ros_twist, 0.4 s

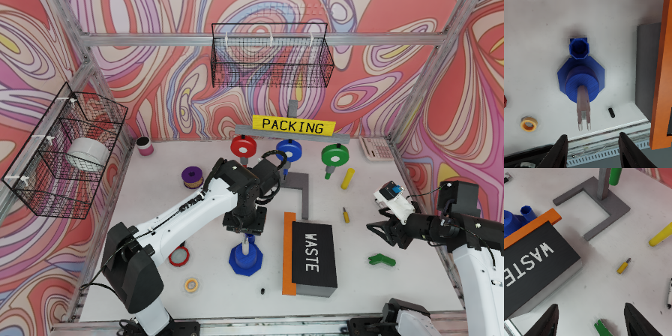R 220 -262 238, 54 48 -69, 68 -74 2, 57. L 221 70 185, 3 -7 -100, -22 -97 6, 45. Camera -114 67 872, 63 -1 -78, -2 -100 0

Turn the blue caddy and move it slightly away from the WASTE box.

right_twist: {linear: {x: 0.004, y: -0.005, z: 0.002}, angular: {x: 0.05, y: 0.02, z: -0.05}}
right_gripper: {position: 0.058}
left_twist: {linear: {x: 0.001, y: -0.001, z: 0.000}, angular: {x: 0.02, y: 0.01, z: 0.01}}
left_gripper: {position: 0.044}
